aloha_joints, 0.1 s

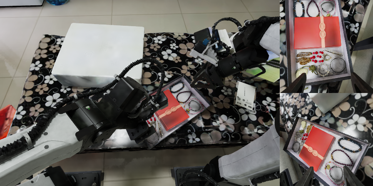R joints -17 105 81 -77 -38 -71, 314 -217 137, 3 63 -78, 78 -50 -38, 49. L joints -48 74 44 -26 14 13, 184 -36 111, 17 -56 -81, -91 -40 8, 77. Camera 52 0 566, 46 -3 -89, -4 -100 2
[-0.844, 1.299, 0.764, -0.454, 0.244, 0.220, 0.82, -0.290, 1.827, 1.413, -1.343, -0.658, -1.233, 0.53]

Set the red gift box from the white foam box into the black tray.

[-0.834, 1.268, 0.796, -0.473, 0.246, 0.242, 0.81, -0.300, 1.844, 1.428, -1.366, -0.633, -1.239, 0.54]
